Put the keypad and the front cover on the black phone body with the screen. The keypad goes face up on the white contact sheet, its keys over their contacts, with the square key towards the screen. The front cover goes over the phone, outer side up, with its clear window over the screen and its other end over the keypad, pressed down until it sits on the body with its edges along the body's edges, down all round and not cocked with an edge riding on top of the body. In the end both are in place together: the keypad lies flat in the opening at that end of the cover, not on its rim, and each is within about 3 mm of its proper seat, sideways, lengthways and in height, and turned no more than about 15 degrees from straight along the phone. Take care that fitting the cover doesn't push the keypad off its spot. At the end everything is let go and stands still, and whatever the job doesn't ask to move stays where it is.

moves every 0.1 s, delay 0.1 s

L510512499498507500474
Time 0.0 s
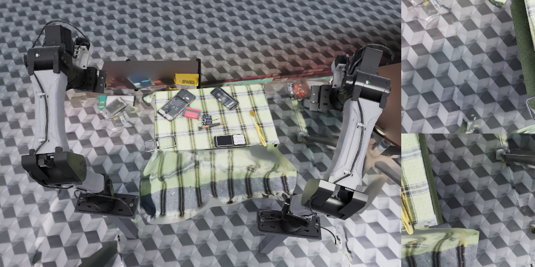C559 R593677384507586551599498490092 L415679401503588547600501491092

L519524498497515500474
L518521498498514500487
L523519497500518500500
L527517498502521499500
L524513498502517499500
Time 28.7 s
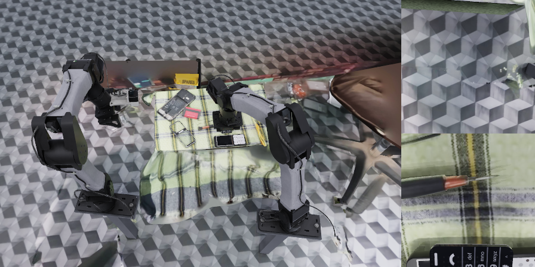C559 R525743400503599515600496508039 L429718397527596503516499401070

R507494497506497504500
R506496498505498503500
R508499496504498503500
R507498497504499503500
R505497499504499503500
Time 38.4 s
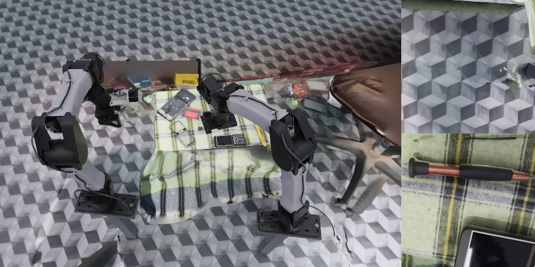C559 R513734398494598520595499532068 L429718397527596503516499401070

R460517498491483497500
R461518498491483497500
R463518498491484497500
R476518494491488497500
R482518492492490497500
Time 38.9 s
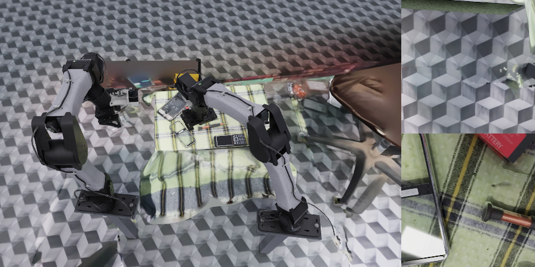C559 R495735402493598517588498548068 L429718397527596503516499401070

R485518492492491497500
R483517494493492497500
R484518494493492498500
R488519492492493497500
R491518492492494497500
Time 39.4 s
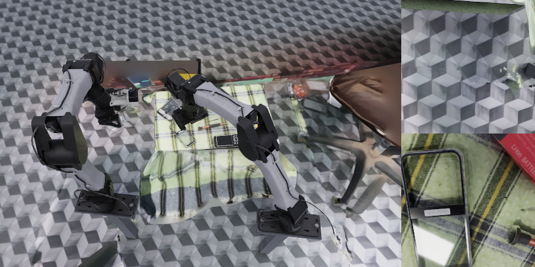C559 R488736403493599515584497555068 L429718397527596503516499401070

R492518492493495498500
R492518491493495498500
R492518491493495498500
R491518493494495498500
R495518492493496498500
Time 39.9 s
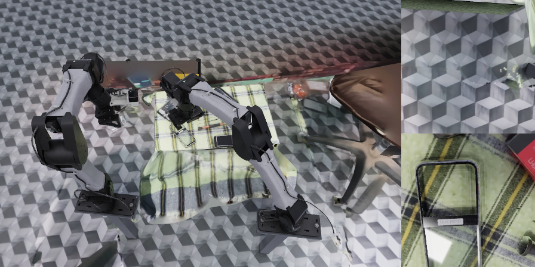C559 R485737404493599514582497557068 L429718397527596503516499401070

R498518491493496498500
R499517491494497498500
R499517491494497498500
R499517492494497498500
R499517492494497499500
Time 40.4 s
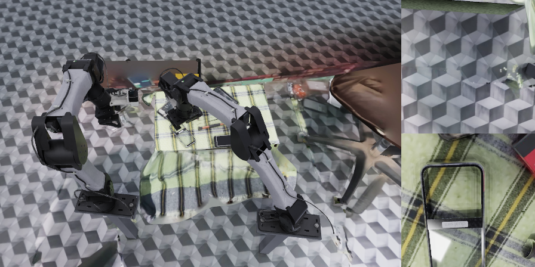C559 R484737404494599513581497558068 L429718397527596503516499401070

R499515493495497499500
R500510495496498499500
R500506496
R501504497
hold
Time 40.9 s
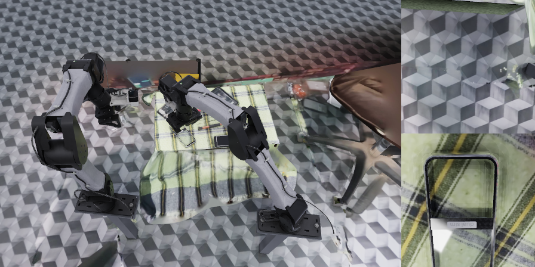C559 R484741402495600508580499560068 L429718397527596503516499401070

R500498501
R500498501
R500498501
R500498501
R500498501
R500498501
R500498501
R500498501
R500498501
R495507503
R492514505
R492515505
R493521503
R493520503
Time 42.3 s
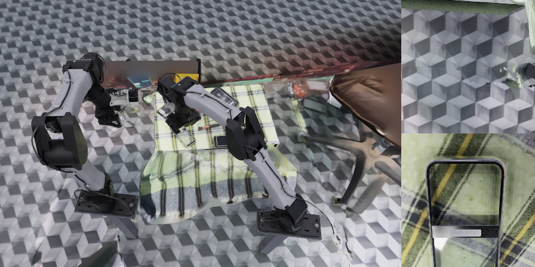C559 R483744402496600507579499561068 L429718397527596503516499401070

R493519504
R494519504
R496521503
R498523501
R499523500
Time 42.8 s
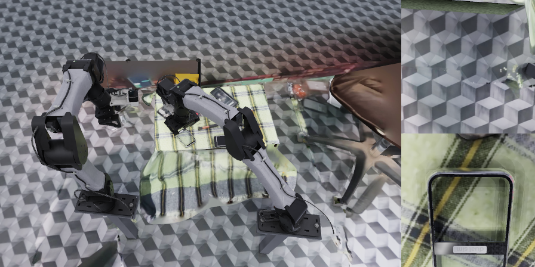C559 R482747403495600508579500561068 L429718397527596503516499401070

R499522500
R499520501
R499519501
R499518500
R499517500
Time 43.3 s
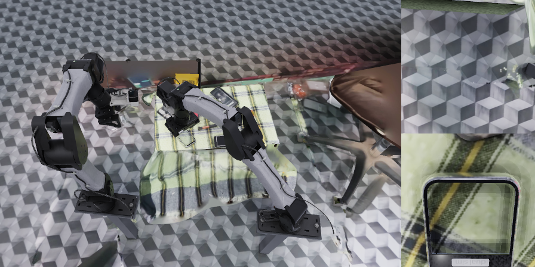C559 R481750403495600508579500561068 L429718397527596503516499401070

R500516500
R500515500
R500514499
R500514499
R500512499
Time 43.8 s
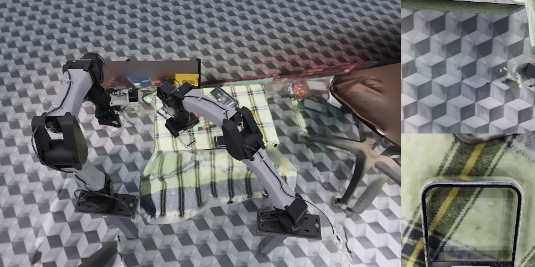C559 R481751403495600508579500561068 L429718397527596503516499401070

R499507500
R499502501
hold
hold
hold
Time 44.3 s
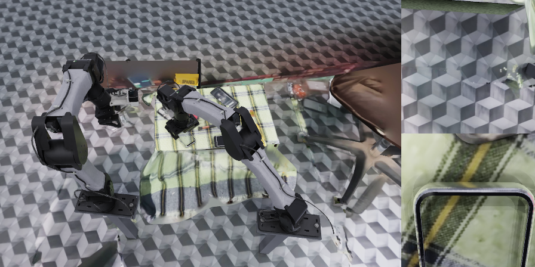C559 R481754403495600507579499561068 L429718397527596503516499401070

hold
R500499500501500501495
R500499500501500501495
R500498500501500500494
R500497500500500500494
R500497499500500500494
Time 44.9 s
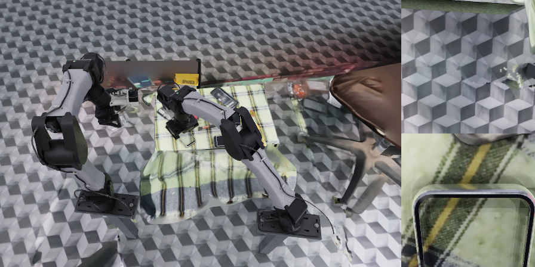C559 R481754403495600507579500561061 L429718397527596503516499401070

R500497499500500500494
R500497500500500500494
R500497500500500500494
R500497500500500501494
R499497501501500501495
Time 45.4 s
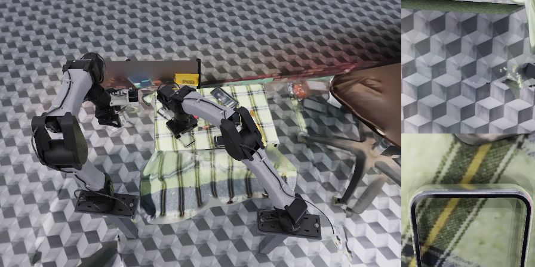C559 R481754403495600507579500561053 L429718397527596503516499401070

R500497500501500501495
R500497500501500500507
R501497500
R500497500
R500497500
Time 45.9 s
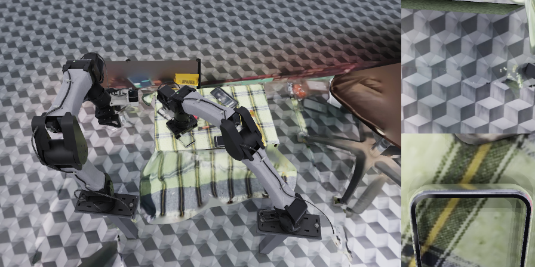C559 R481754403495600508579500561052 L429718397527596503516499401070

R500497500
R500498500
R500498500
R500498500
R500498501
R500498501
R500498501
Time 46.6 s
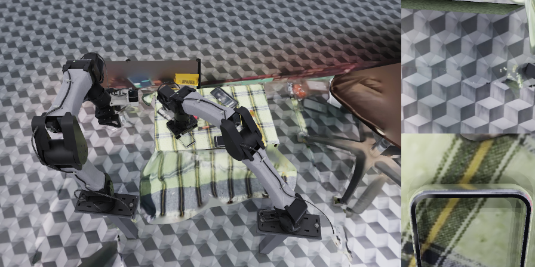C559 R481754402495600507579500561052 L429718397527596503516499401070

R499498501
R500498501
R500496501
R500494501
R499489501
R499484502
R499477502
R499471502
R504471502500509500500
R510473500499517500500
R516478498499524499500
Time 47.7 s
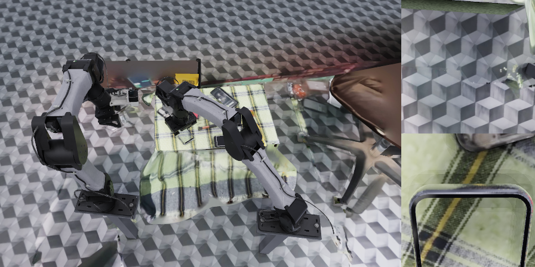C559 R480748403494599509582500558052 L429718397527596503516499401070

R520479498499528499500
R525485499499530498500
R528492497499531498500
R530498497498531497500
R530499501499532498500
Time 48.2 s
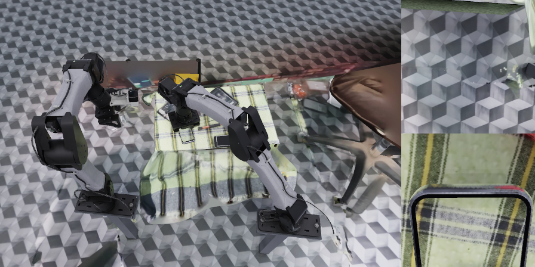C559 R485742400496600509595501531052 L429718397527596503516499401070

R527498507501532499500
R527498507502532500500
R525497507502532500500
R525498506502532500500
R524498507503532500500
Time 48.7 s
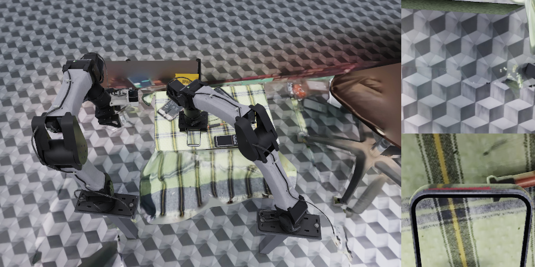C559 R494742398501600508600499495052 L429718397527596503516499401070

R526500505502532499500
R526500506502532499500
R526499506502532499500
R526500505502532499500
R526500504502532499500
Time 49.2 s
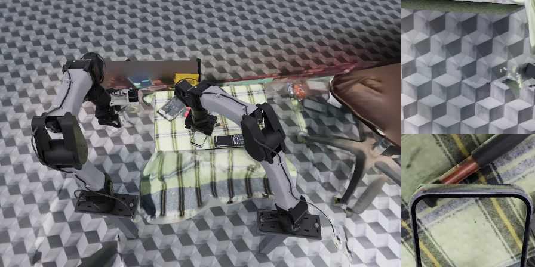C559 R501742397504600507591499459052 L429718397527596503516499401070

R526500503502532499500
R527500503502532499500
R527501503501532498500
R527501503501532498500
R527502502501532498500
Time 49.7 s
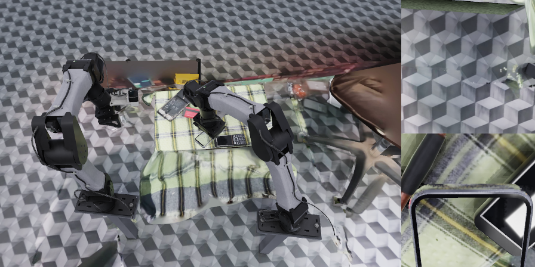C559 R509742396506600506571500429052 L429718397527596503516499401070

R528502500501532498500
R528502500501532498500
R527501501501531498500
R527503501500531498500
R526505500500531498500
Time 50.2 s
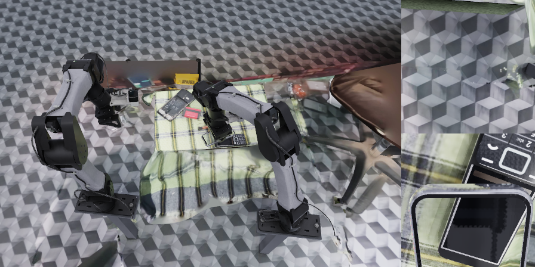C559 R517742394508600503540500409052 L429718397527596503516499401070

R524508500500525498500
R520510501500519498500
R516510503500513499500
R514510504500509499500
R512507504500507499500
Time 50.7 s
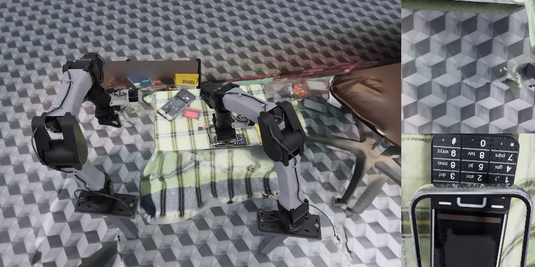C559 R523745394509600501517500401052 L429718397527596503516499401070

R511507503499505499500
R511507503499505499500
R513509502499505498500
R512509501498504498500
R510506501498503498500
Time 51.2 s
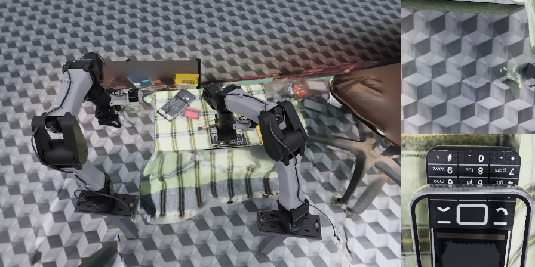C559 R524747394509600502512501401052 L429718397527596503516499401070

R509504501499503498500
R509504501498503498500
R509504500498502498500
R510504500498502498500
R509504500498502498500
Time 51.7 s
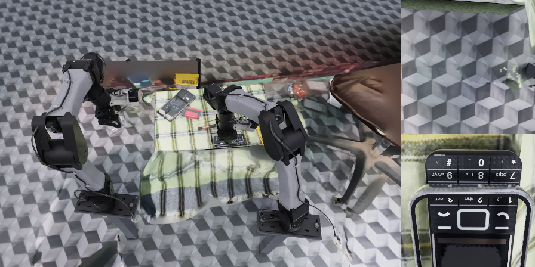C559 R525748395509600502511501401052 L429718397527596503516499401070

R506504498
R504503497
R503503497
R503503497
R502503497
R502503497
R502503497
R502503497
R501502497
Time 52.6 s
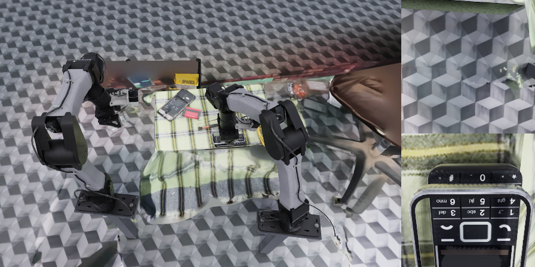C559 R526748395509600502509501400052 L429718397527596503516499401070

R501502498
R500502499
hold
hold
hold
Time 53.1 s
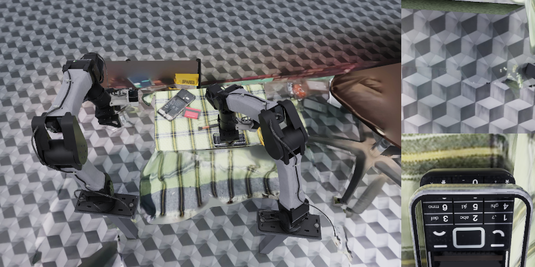C559 R527749395510599500509499400052 L429718397527596503516499401070

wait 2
R500501501
R502503502
R503504502
R503506502
R503506502
R502506504
R501505505
R500504505
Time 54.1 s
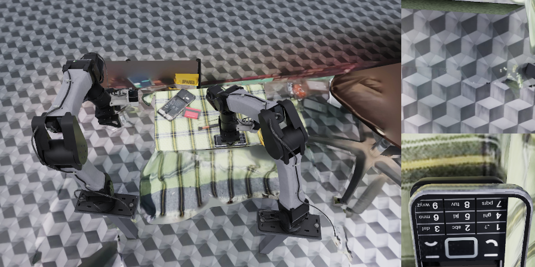C559 R528750394511599499509498400052 L429718397527596503516499401070

R500504505
R499503506
R499503506502499502500
R498502506502499502500
R499502504
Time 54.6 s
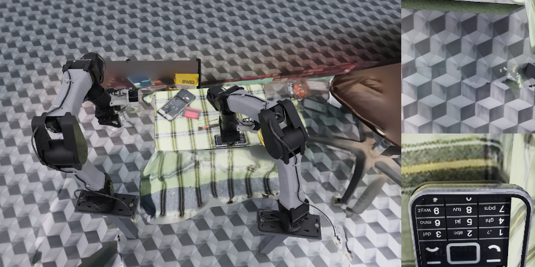C559 R528750394511599499508498400052 L429718397527596503516499401070

R499501502
hold
hold
hold
hold
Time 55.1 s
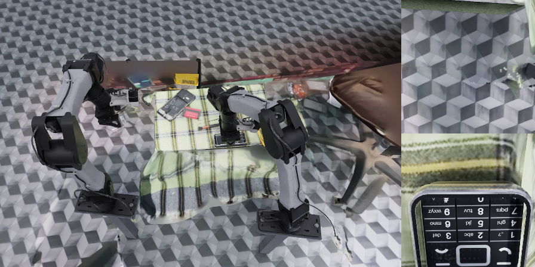C559 R528751395510599500509499400052 L429718397527596503516499401070

hold
R499501499
hold
R499502499
R499502499
R499503499
R499503500
R499503500
R499502500
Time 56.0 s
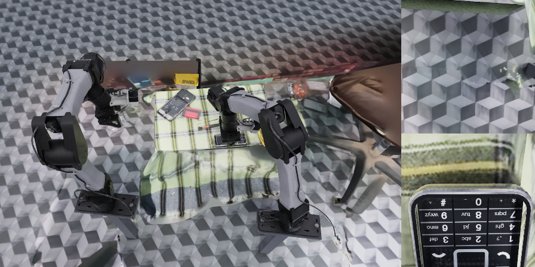C559 R528752395510599500509499400052 L429718397527596503516499401070

R499503500
R499503500
R499504500
R499504500
R499505500
R499504500
R499504500
R499504500
R499503500
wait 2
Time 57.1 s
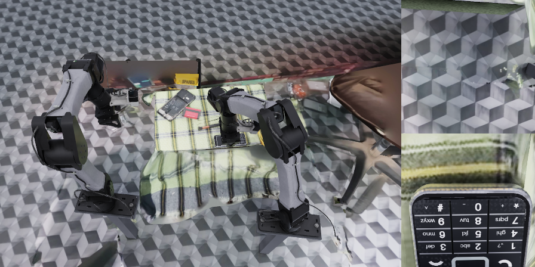C559 R528753395510599500509499400052 L429718397527596503516499401070

hold
R499500500
R499501500
hold
R499502500
R499501500
R499500500
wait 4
R499500500500500500514
R499499500500500500512
R499499500500500500507
hold
R500496500
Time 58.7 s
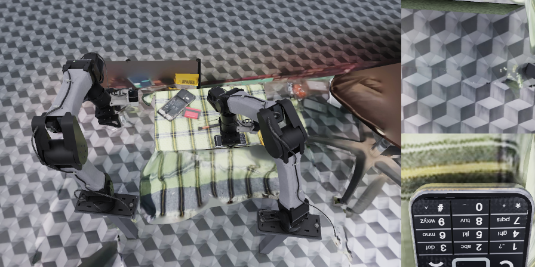C559 R528753395510599500509499400065 L429718397527596503516499401070

R500493500
R500487500
R500480500
R497467499
R495455499
R493446498
R492442494
R490443490
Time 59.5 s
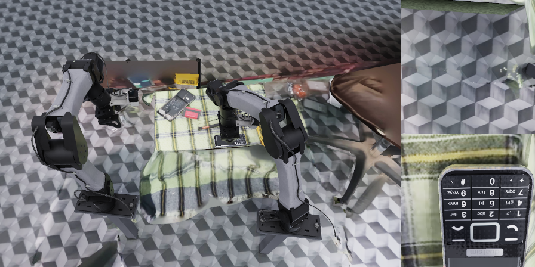C559 R526745397510600500509499400065 L429718397527596503516499401070

R488446487
R493459487
R498471488
R503481488
R502483491
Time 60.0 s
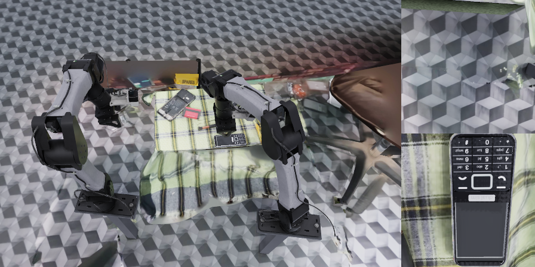C559 R522734397510599500510499400065 L429718397527596503516499401070

R501483493
R500483494
R499484496
R499486497
R499491499
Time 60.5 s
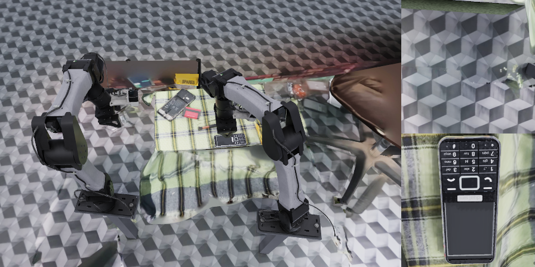C559 R523732395511599499509498400065 L429718397527596503516499401070

R500497499
hold
R500502501
R500502501
R500502501
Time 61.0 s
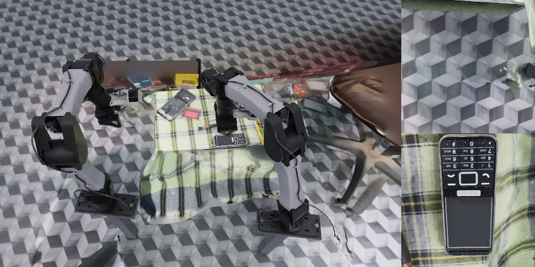C559 R523729394510599500509499400065 L429718397527596503516499401070

R500502501
R500502501
R500502501
R500502501
R500502501
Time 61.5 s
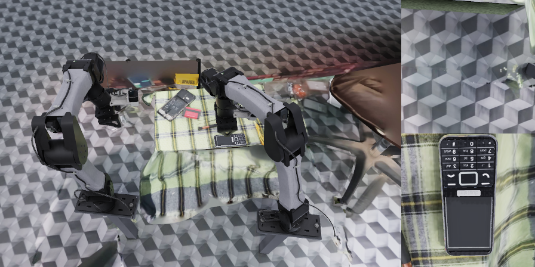C559 R523729394510599500509499400065 L429718397527596503516499401070

R500502501
R500502501
R500502501
R500502501
R499502501
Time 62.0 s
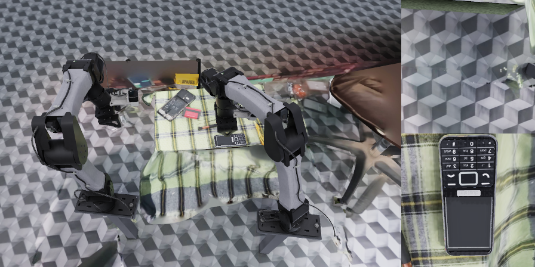C559 R523729394510599500509499400065 L429718397527596503516499401070

R500502501
R500502501
R500502501
R500502501
R500502501
done
